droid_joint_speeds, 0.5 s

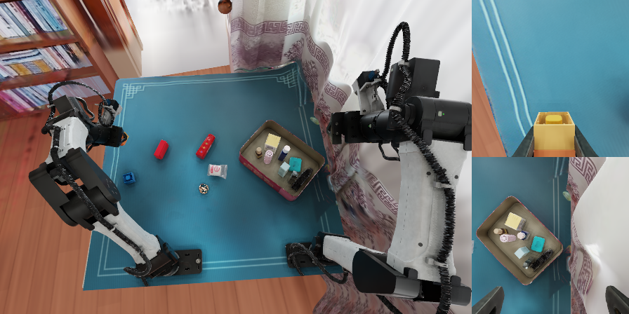R joints -12 77 97 -84 -7 -10, 273 -267 307, 46 3 -89, 1 -100 -3, 94. L joints 29 117 90 -47 18 43, 417 409 74, 38 -14 -91, -28 -96 3, 31. Camera -2 19 816, 39 -1 -92, -6 -100 -1

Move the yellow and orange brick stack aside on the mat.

[0.00, 0.00, 0.00, 0.00, 0.00, 0.00, 0.00, 0.00, 0.18, 0.03, 0.17, -0.02, -0.05, 0.79]
